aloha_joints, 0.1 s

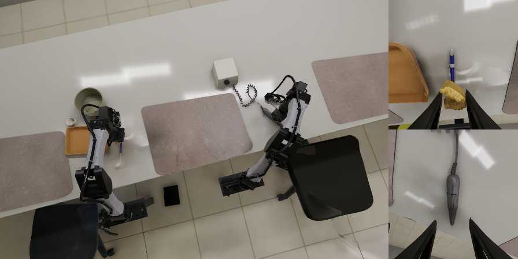R joints -42 118 98 -71 0 -73, 291 -571 80, -1 1 -100, 53 -85 -1, 56. L joints -8 117 92 -67 1 7, 379 258 61, -2 0 -100, -26 -97 1, 38. Camera 74 -56 1243, 21 -6 -98, -25 -97 1
[-0.141, 2.038, 1.611, -1.164, 0.014, 0.126, 0.41, -0.732, 2.064, 1.718, -1.245, 0.008, -1.280, 0.61]

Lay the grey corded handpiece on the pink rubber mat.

[-0.212, 2.080, 1.673, -1.187, 0.015, 0.051, 0.34, -0.718, 2.083, 1.682, -1.199, 0.011, -1.259, 0.61]
